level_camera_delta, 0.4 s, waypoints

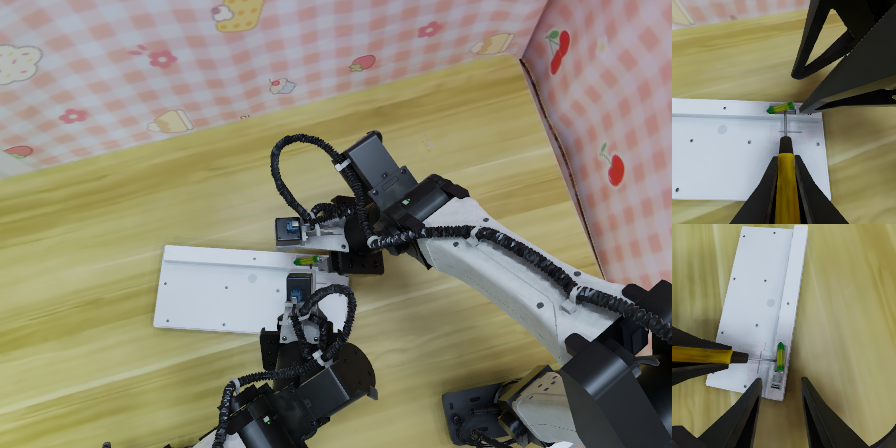R -16 695 117, -54 84 -10, -9 6 99, 41. L -39 709 39, 4 71 70, 100 -4 -2, 17. Camera 758, 0 98 22, 100 0 0

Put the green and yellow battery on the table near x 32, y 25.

R496511501498501493491 L500500500500500500483
